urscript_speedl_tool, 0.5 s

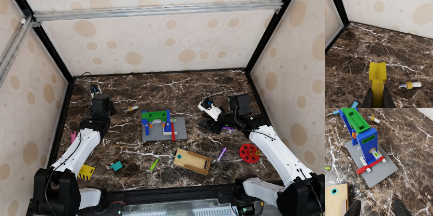R 177 732 409, -65 66 38, 50 0 86, 42. L -276 735 498, -26 53 81, 94 -5 34, 13. Camera 927, 0 84 54, 100 0 0

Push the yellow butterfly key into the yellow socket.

speedl(in_tool([-0.034, -0.003, -0.019, -0.10, 0.12, 0.07]), a=5) # right
rq_move(140) # right
speedl(in_tool([-0.048, 0.066, 0.055, -0.65, 0.41, 1.05]), a=5) # left
rq_move(255) # left
